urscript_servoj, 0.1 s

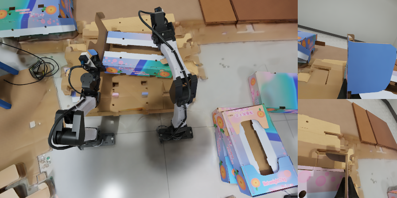R joints 13 110 110 -40 35 -12, 527 -212 305, 75 -41 -52, -12 -85 51, 3. L joints -8 78 28 59 -2 -15, 406 180 275, 98 -9 16, -13 -96 26, 3. Camera -151 -29 1017, 36 -6 -93, -8 -100 3
servoj([0.2198, 1.9147, 1.9262, -0.6991, 0.6132, -0.2094]) # right
rq_move(247) # right
servoj([-0.1415, 1.3642, 0.4870, 1.0279, -0.0430, -0.2615]) # left
rq_move(247) # left

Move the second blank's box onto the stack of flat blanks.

servoj([0.2198, 1.9153, 1.9262, -0.6991, 0.6127, -0.2121]) # right
rq_move(255) # right
servoj([-0.1432, 1.3710, 0.4804, 1.0234, -0.0419, -0.2633]) # left
rq_move(255) # left
